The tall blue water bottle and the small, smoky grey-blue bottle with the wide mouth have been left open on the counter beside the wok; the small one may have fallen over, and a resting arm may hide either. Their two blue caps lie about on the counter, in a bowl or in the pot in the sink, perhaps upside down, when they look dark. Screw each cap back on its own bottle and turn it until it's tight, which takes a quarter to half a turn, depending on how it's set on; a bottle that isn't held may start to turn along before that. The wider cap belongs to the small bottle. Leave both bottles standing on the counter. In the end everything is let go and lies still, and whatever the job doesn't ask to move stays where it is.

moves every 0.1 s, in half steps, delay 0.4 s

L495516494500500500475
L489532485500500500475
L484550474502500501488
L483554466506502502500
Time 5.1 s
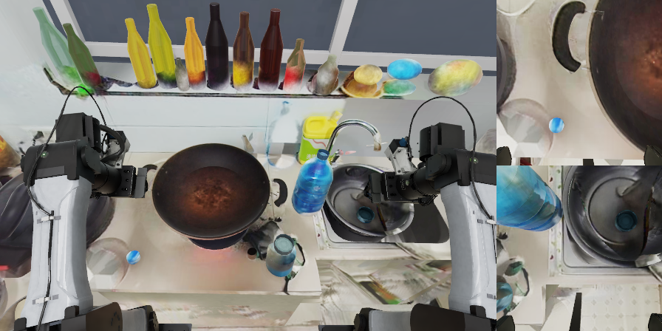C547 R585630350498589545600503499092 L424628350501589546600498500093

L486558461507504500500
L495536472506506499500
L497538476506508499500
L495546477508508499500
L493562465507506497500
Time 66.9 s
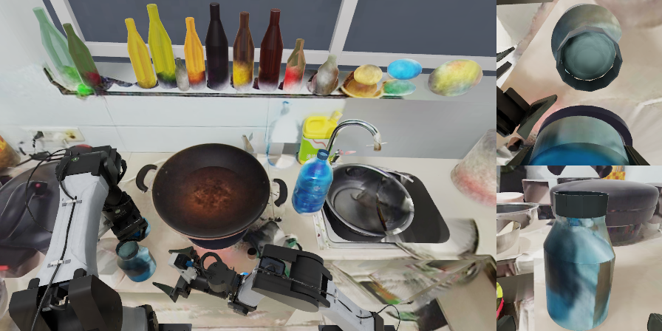C547 R438684324405502530530500595091 L426654335508600503436503577061

L477510498495496511490
L480508498494496508490
L481506499494496508490
L481506499494496508490
L484506498496498509490
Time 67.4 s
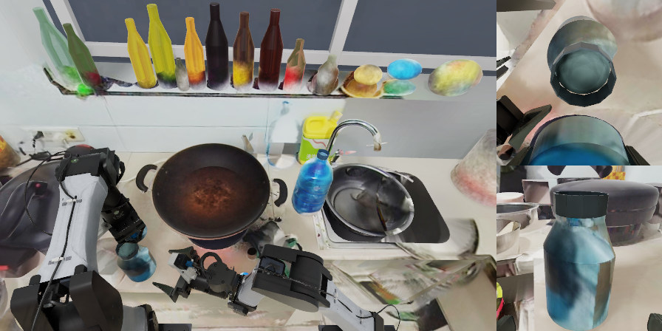C547 R438684324405502530530500595091 L423656335505600502433502575061

L484506498496498509490
L482506497496498509490
L484506498496498509490
L484506498496498509490
L484504498496498509490
L484504498496498509490
L484504498496498509490
L484504498496498509490
L484504498496498509490
L484504498496500509490
L487504498495500507490
L490504500
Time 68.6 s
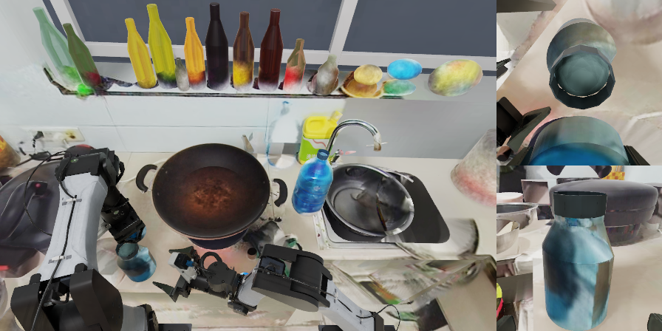C547 R438684324405502531531500595091 L423656335505600501432503574061

L493502500
L494502501
L494502501
L494502501
L496500499
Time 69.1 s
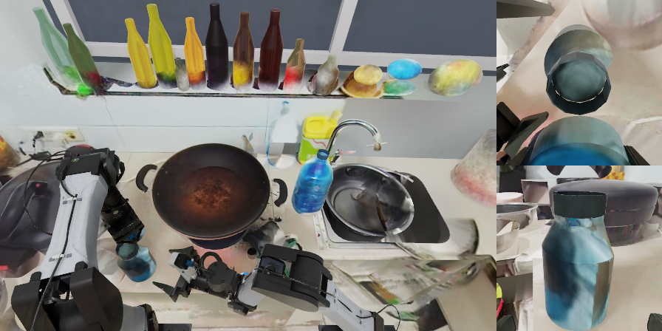C547 R438684324405502531531500595091 L422656335502600499432502573061

L494500501
L494500501
R493504500 L494502501
R487508501 L494500501
R473520503500500497500 L496500499
R462530505 L496500499
R450528509 L494500501
R447524509 L494500501
R460512504 L496500499
R467506501 L496500499
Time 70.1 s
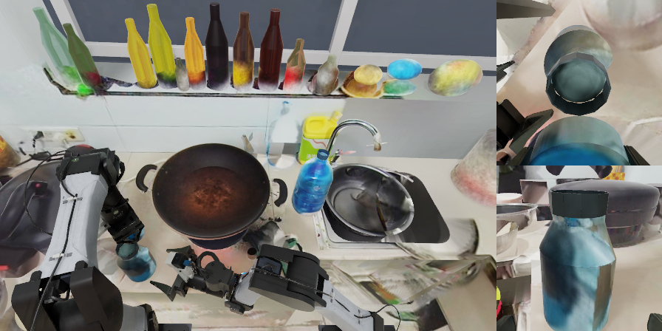C547 R435686325405501531531500595091 L422656335502600499432502573061

R470506501 L496500499
R470508501 L496500499
R474508499 L496500499
R481508496 L496500499
R482506497
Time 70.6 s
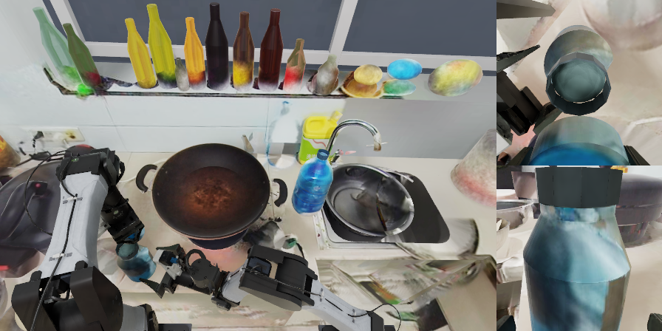C547 R426689328405502531531500595091 L422656335502600499432502573061

R481508496
R481508496
R481508496
R486508495
R490508493
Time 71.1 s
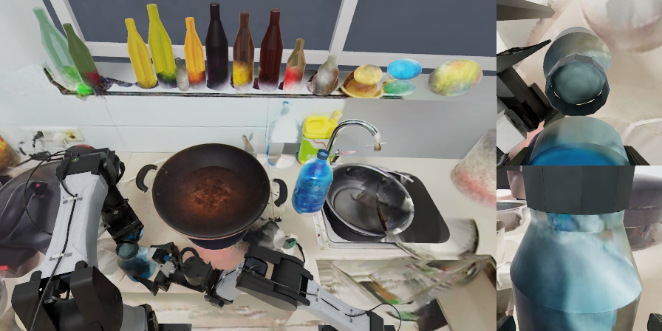C547 R421689329405502531531500595091 L421656335501600499432502573061

R496508492
R496508492
R496508492
R497508490
R497508490
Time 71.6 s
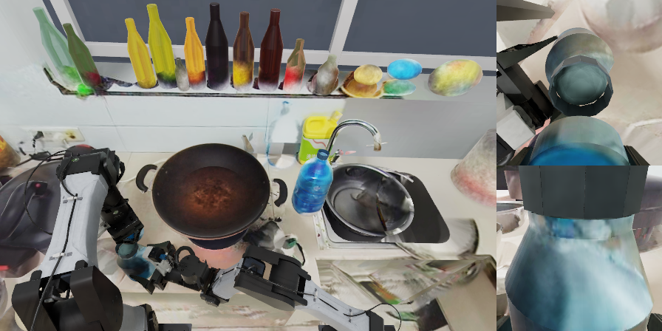C547 R419689330405501531531500595091 L421657335501600499432502573061

R497508490
R497508490
R497508490
R497508493
R498506496
R500504497
R500504497
hold
R498502499498500499460
R498502499498500499460
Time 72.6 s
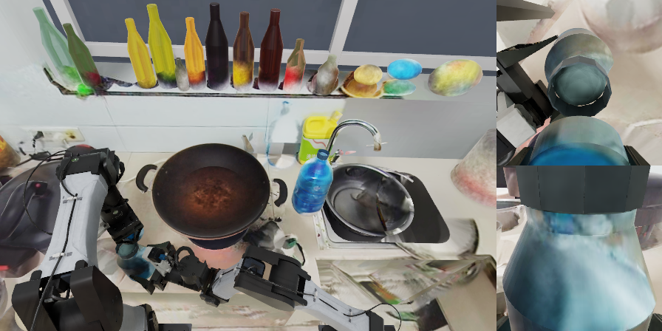C547 R419690330405502531531500595091 L421657335501600499432502573061

R500502497498500499460
R500502497498500499460
R500502497498500499460
R500502497
R500502497
R500502497
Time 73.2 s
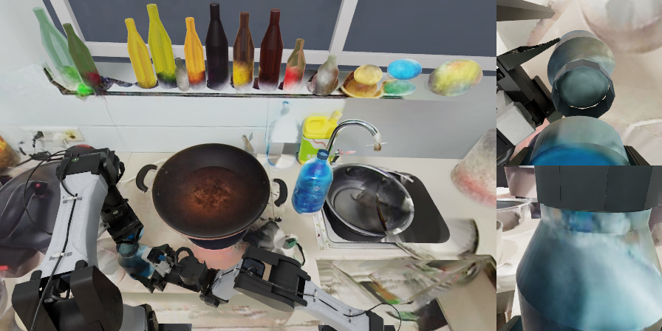C547 R419690330405503531531500595078 L421657335501600499432502573061

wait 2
L496504499
L492506497502498501490
L484516488
L480522483500496500490
L485524477
L489518477
L491516479
L493514483502500501490
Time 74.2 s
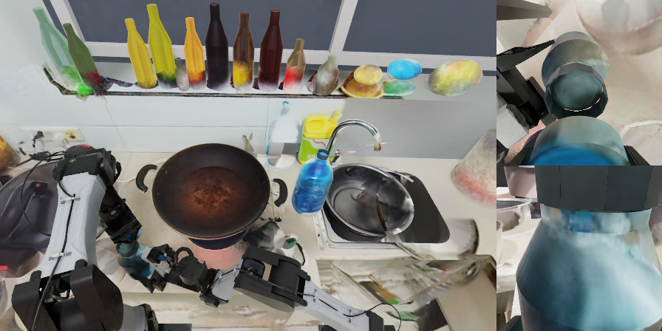C547 R419690330405503531531500595078 L419657335501600500430501572061

L498510486
L502508487
L504512488
L504516488
L504520488
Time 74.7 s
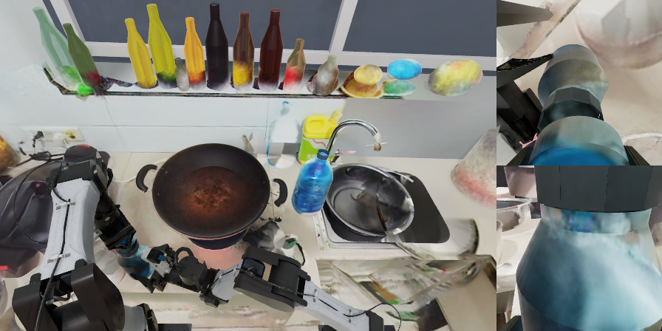C547 R419690330405503531531500595078 L415660333501600499429501571061

L504522488
L505516489
L504510488
L504506491
L504506491
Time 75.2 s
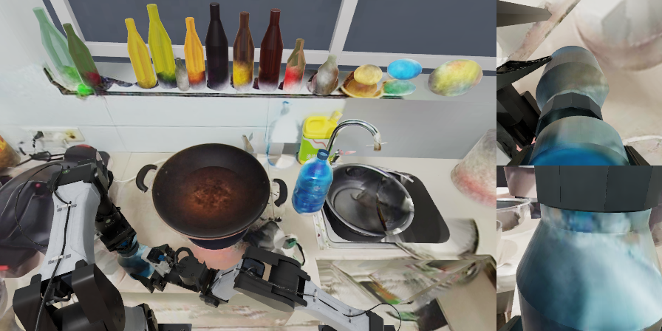C547 R419690330405503531531500595078 L415662333501600500429501571061

L504506491
L505506489
L505506489
L503502492
L503502492
L502502494
L503502492
